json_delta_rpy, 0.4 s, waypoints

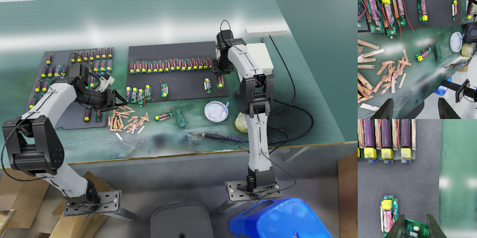R 556 -261 69, 31 1 -95, 0 -100 -1, 29. L 350 191 151, 17 -66 -73, -15 -75 65, 57. Camera -134 -18 870, 48 -3 -87, -8 -100 -1

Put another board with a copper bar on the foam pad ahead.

{"right": {"position": {"x": -1.6, "y": -0.6, "z": -28.5}, "rotation": {"roll": 0.0, "pitch": 0.5, "yaw": 0.0}, "grip": 0.20}, "left": {"grip": 0.62}}
